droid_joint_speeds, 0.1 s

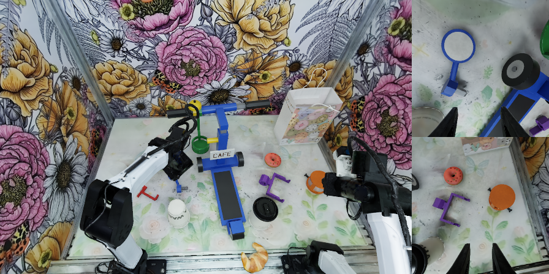R joints -12 48 64 -70 -1 -2, 203 -344 238, 57 -10 -81, -17 -98 -1, 26. L joints -23 96 75 -53 2 -63, 333 154 111, 23 -15 -96, 61 -75 26, 52. Camera -109 72 860, 64 -2 -77, -3 -100 0

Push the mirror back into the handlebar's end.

[0.00, 0.00, 0.00, 0.00, 0.00, 0.00, 0.72, 0.06, 0.40, 0.29, -0.37, 0.08, 0.48, 0.47]
